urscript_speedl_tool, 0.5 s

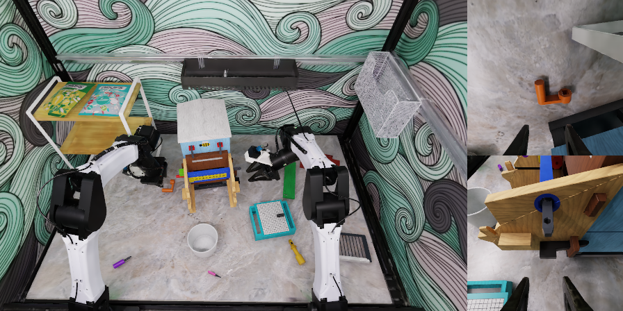R 56 751 548, -81 57 -12, -16 -2 99, 34. L -266 808 565, 16 98 16, 12 -18 98, 38. Camera 885, 0 76 65, 100 0 0

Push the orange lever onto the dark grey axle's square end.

speedl(in_tool([0.000, 0.000, 0.000, 0.00, 0.00, 0.00]), a=5) # right
rq_move(160) # right
speedl(in_tool([0.005, 0.016, 0.017, 0.02, -0.02, -0.09]), a=5) # left
rq_move(149) # left
